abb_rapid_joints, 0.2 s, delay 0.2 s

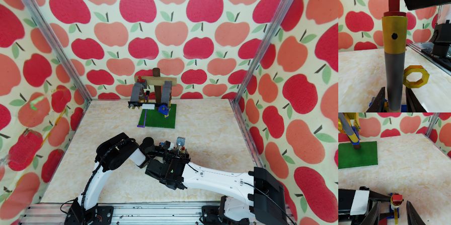R joints 69 84 59 -56 61 78, 231 -110 177, 84 -26 -48, -27 -96 4, 39. L joints -42 138 56 82 59 0, 252 -114 68, -20 -98 0, -98 20 -2, 31. Camera -59 -56 798, 65 0 -76, 0 -100 0
T_ROB_R: MoveAbsJ [69.1,84.4,59.4,-56.3,61.0,78.1], vmax, fine, tool0;
T_ROB_R: g_MoveTo 38.8;
T_ROB_L: MoveAbsJ [-42.3,137.5,56.4,81.8,59.5,0.0], vmax, fine, tool0;
T_ROB_L: g_MoveTo 31.2;

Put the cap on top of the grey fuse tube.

T_ROB_R: MoveAbsJ [76.8,83.5,62.8,-69.7,54.9,85.9], vmax, fine, tool0;
T_ROB_R: g_MoveTo 53.3;
T_ROB_L: g_MoveTo 31.1;
